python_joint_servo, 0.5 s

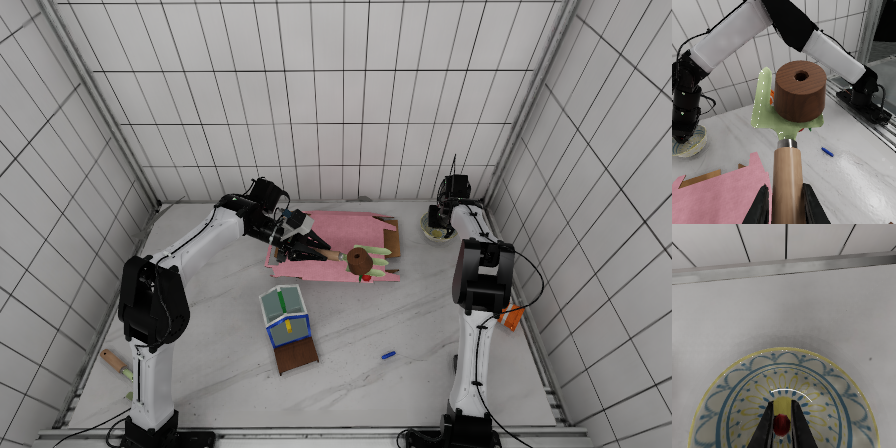R joints -8 140 117 -32 -1 -2, 609 -383 63, 58 -5 -81, -10 -99 -1, 11. L joints -24 120 108 -55 73 74, 349 -26 249, -27 -93 -25, -95 30 -12, 23. Camera -130 -64 898, 66 1 -75, 0 -100 -1
right.servo_j([-0.138, 2.438, 2.051, -0.554, -0.021, -0.026])
right.gripper.move(0.011)
left.servo_j([-0.421, 2.102, 1.883, -0.962, 1.281, 1.288])
left.gripper.move(0.023)

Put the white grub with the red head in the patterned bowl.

right.servo_j([-0.134, 2.470, 2.034, -0.524, 0.004, -0.008])
right.gripper.move(0.007)
left.gripper.move(0.000)
